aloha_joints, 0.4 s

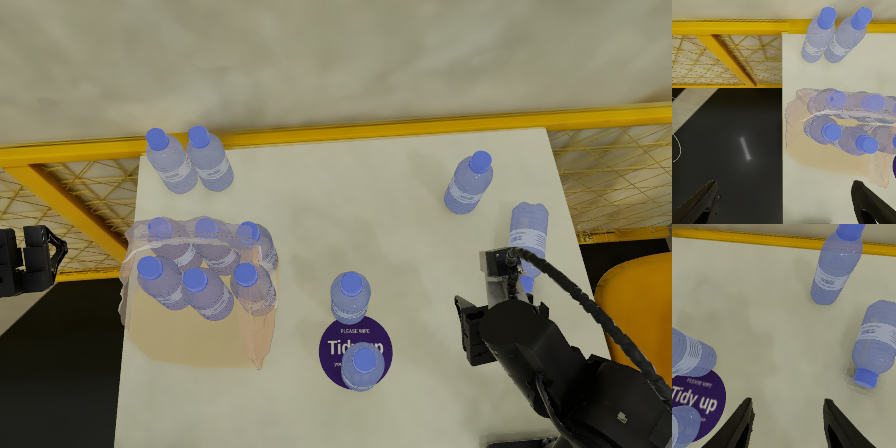R joints 44 48 38 -41 24 28, 219 -193 163, 71 11 -70, 14 -99 -2, 51. L joints 13 76 97 -83 7 11, 277 353 309, 48 -1 -88, 0 -100 2, 93. Camera 68 14 821, 39 -3 -92, -7 -100 0
[0.229, 1.334, 1.691, -1.440, 0.124, 0.195, 1.00, 0.775, 0.831, 0.669, -0.714, 0.425, 0.483, 0.55]

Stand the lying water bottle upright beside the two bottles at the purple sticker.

[0.229, 1.334, 1.691, -1.440, 0.124, 0.195, 1.00, 0.617, 0.735, 0.518, -0.734, 0.520, 0.605, 0.56]
